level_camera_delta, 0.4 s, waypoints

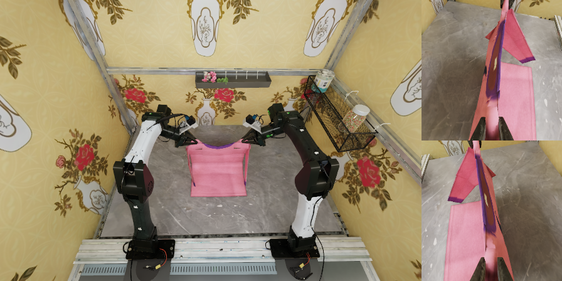R 158 625 528, -83 56 4, 12 10 99, 11. L -77 624 522, 82 56 7, 16 -11 -98, 12. Camera 877, 0 77 64, 100 0 0

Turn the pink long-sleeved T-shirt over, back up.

R497518523497498503489 L499519522498502497488
